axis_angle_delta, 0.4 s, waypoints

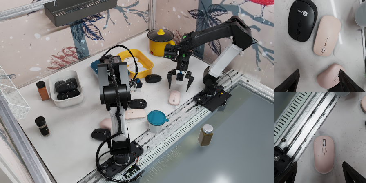R 95 -153 78, -26 40 -88, 83 55 0, 86. L 192 144 89, -12 -14 -98, -94 33 6, 74. Camera -421 578 859, 55 -48 -68, -66 -75 -1

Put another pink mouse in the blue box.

right position: 0.0 0.0 0.0; rotation: -0.95 -0.32 0.01 0.1; gripper: 8.6
left position: -2.3 -2.0 -1.3; rotation: -0.34 -0.07 -0.94 15.8; gripper: 7.4
